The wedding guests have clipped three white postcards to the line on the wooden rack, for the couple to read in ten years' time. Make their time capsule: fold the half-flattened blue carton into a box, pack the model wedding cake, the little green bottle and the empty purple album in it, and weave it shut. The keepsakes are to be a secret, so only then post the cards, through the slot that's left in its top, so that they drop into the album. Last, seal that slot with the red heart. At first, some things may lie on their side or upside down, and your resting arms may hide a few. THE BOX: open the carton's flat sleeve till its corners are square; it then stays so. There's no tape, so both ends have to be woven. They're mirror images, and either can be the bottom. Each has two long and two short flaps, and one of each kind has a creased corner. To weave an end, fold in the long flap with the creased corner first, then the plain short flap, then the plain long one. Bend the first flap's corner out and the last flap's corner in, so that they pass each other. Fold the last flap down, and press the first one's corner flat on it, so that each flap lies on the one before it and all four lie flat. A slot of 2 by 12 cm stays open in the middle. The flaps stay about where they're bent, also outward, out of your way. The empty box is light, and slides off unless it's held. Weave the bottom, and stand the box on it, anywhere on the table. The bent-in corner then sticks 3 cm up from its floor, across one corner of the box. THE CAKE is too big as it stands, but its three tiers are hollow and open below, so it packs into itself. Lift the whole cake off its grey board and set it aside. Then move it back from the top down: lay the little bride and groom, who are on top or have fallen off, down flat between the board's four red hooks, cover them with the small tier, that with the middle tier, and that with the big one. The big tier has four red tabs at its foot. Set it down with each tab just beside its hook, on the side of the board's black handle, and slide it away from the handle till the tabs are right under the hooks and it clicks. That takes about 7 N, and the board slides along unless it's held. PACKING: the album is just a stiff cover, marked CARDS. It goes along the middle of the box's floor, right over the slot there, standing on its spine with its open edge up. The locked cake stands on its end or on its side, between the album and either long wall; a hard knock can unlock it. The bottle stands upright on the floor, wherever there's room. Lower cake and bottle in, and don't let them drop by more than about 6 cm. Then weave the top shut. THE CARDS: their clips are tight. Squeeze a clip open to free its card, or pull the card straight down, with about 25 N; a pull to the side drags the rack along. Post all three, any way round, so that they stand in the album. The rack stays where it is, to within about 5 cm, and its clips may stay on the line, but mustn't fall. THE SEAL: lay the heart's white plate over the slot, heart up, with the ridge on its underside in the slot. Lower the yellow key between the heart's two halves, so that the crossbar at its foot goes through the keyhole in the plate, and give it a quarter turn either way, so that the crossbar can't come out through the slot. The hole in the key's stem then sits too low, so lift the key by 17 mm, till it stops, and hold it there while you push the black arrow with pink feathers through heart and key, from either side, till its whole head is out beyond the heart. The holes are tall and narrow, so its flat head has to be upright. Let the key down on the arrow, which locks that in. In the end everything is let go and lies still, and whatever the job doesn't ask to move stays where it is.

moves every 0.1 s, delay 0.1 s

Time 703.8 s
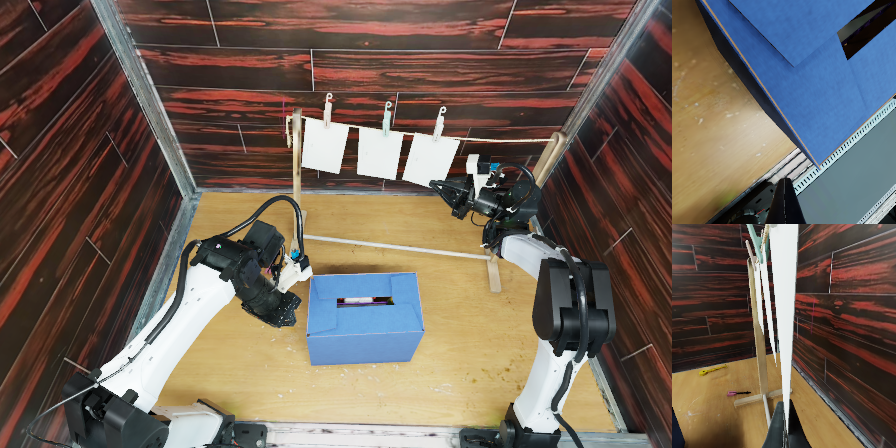C552 R555647399408487536536505593002 L480675323538592496579465450000

R502497501
R501497500
R501498500
R500498500
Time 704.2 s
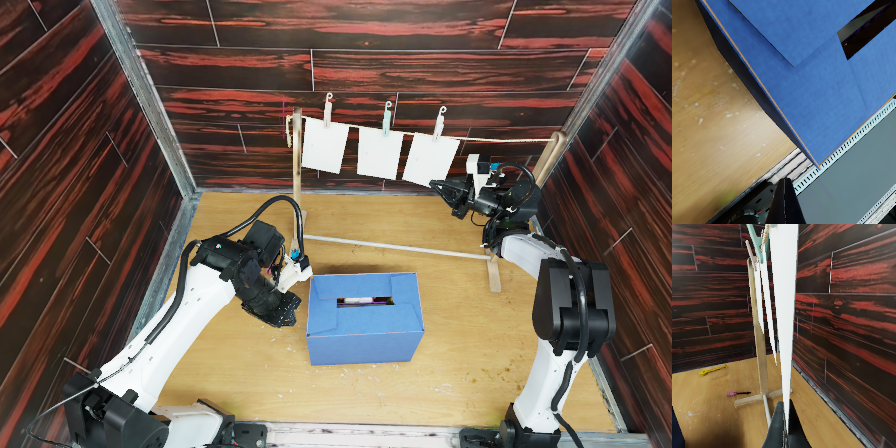C552 R555646399408487536536505593002 L480675323538592496579465450000

R501498500
R500498500
hold
R500498499
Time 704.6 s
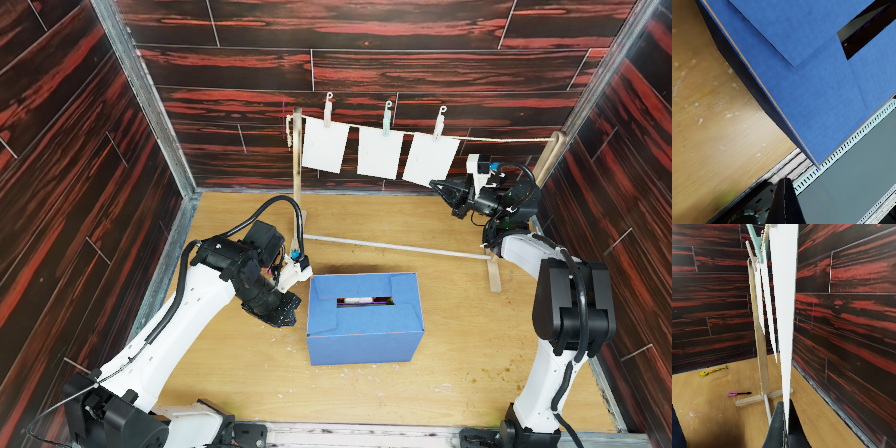C552 R555646399408487536536506593002 L480675323538592496579465450000

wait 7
R499509500
R499518501
R499533501
R499547501
R498561501496499499499
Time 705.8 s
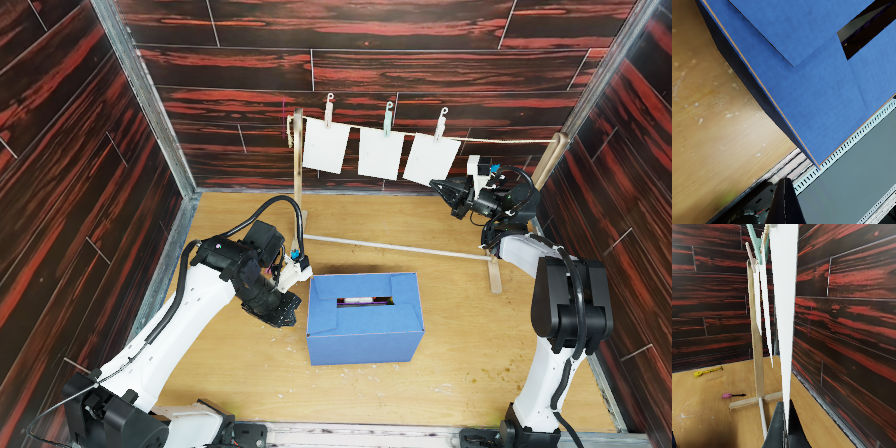C552 R556647400409483538538499592002 L480675323538592496579465450000

R497562499492497498499
R495575498488495497499
R495575496485494496499
R494574496483492495499
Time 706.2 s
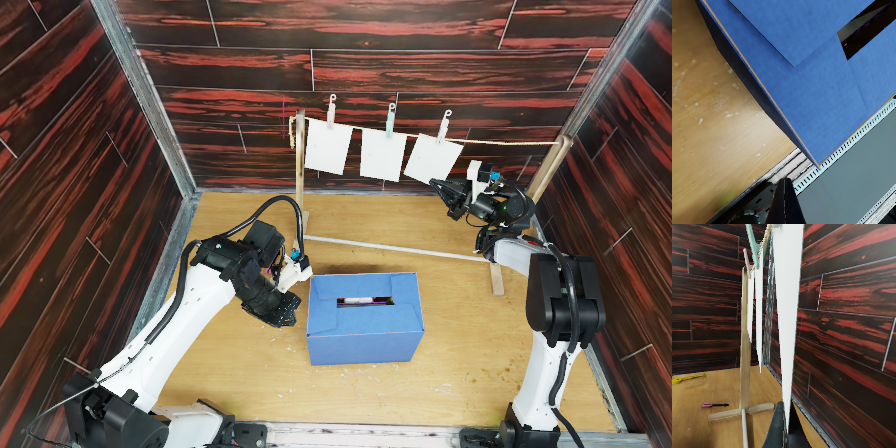C552 R556647401412475540544491589002 L480675323538592496579465450000

R494573495481491494499
R494579496482491494499
R495568495488494496499
R496552494493495496499
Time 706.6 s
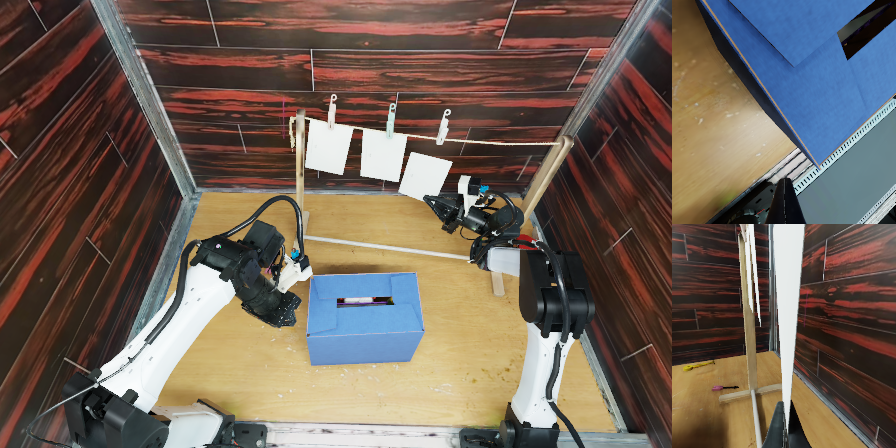C552 R555665402410483539539502592002 L480675323538592496579465450000

R497554492495496497499
R497555492496496497499
R497546491497496497499
R497535491496496497499
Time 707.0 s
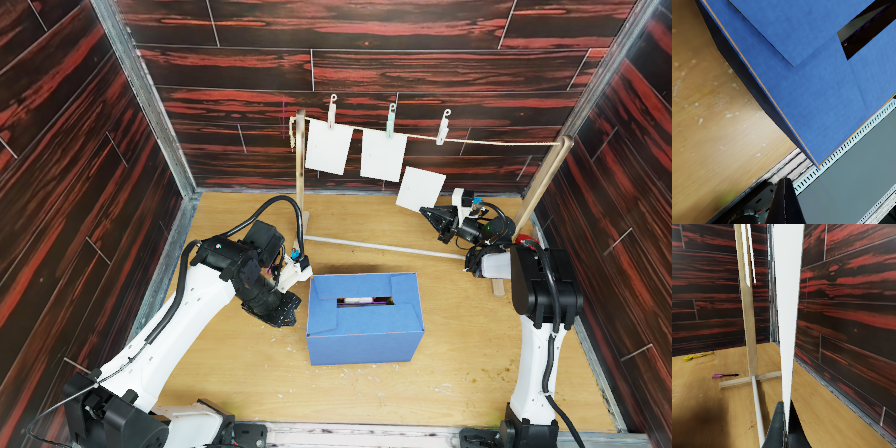C552 R555677402409484539539504592002 L480675323538592496579465450000

R497499490497496498499
R497472491498496498499
R498452490498496498499
R499435489498496498499
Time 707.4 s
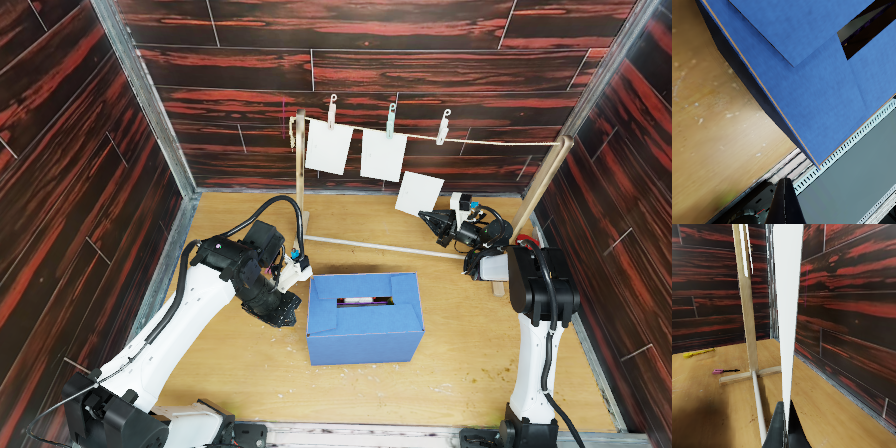C552 R555673402409485539539504592002 L480675323538592496579465450000

R498453490498496498499
R498480493495496498499
R498506496492496498499
R499517497490496498499
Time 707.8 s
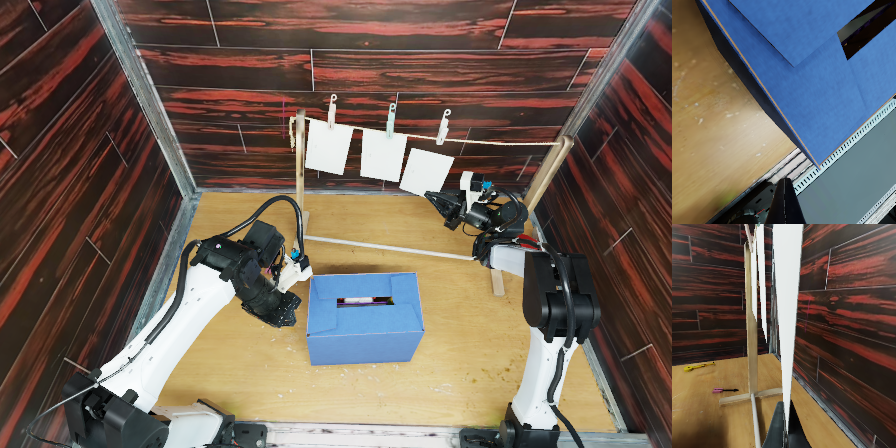C552 R555657400409483538539499592002 L480675323538592496579465450000

R499514496492496498499
R498513496493496498499
R499511496494497498499
R499508497496498498499
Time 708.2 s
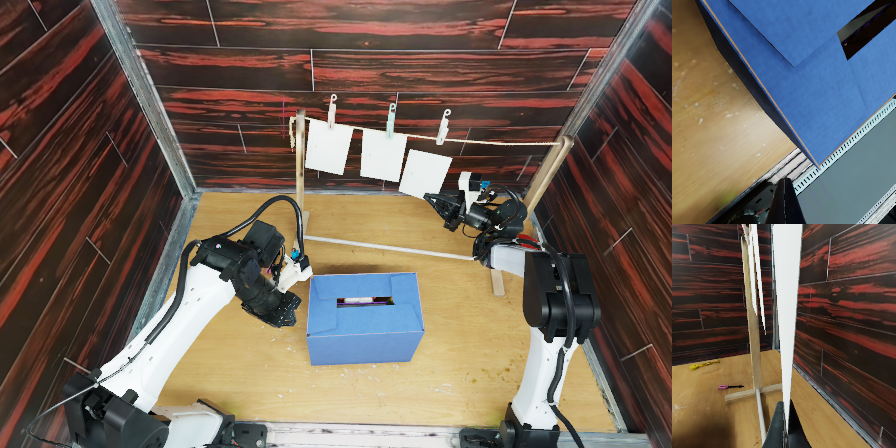C552 R554660400408486537537504593002 L480675323538592496579465450000

R500505497
R500501498
R500498498
R500495498
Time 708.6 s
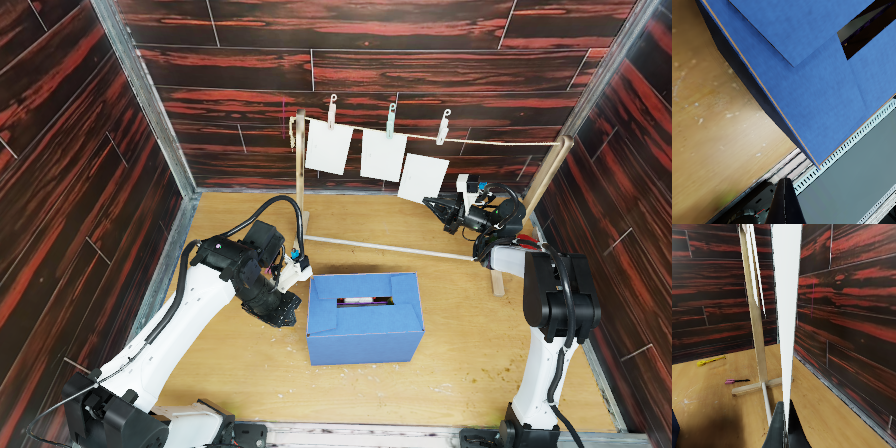C552 R554662400408488536536507593002 L480675323538592496579465450000

R500495499
R500494499
R500494499
R500496500
